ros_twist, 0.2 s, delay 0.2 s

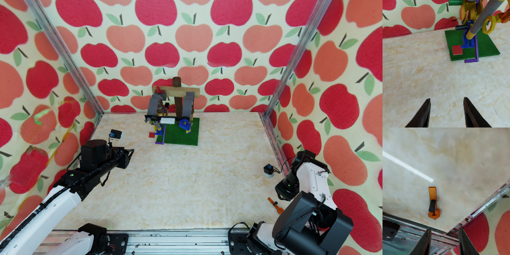R 164 -452 84, -8 -10 -99, 56 -83 4, 36. L 314 226 203, 80 -20 -57, -24 -97 -1, 44. Camera -59 -56 798, 65 0 -76, 0 -100 0

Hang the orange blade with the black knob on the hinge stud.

right_twist: {linear: {x: -0.001, y: 0.000, z: -0.014}, angular: {x: 0.00, y: 0.00, z: 0.00}}
right_gripper: {position: 0.037}
left_twist: {linear: {x: 0.001, y: 0.001, z: -0.001}, angular: {x: 0.00, y: 0.00, z: 0.00}}
left_gripper: {position: 0.044}
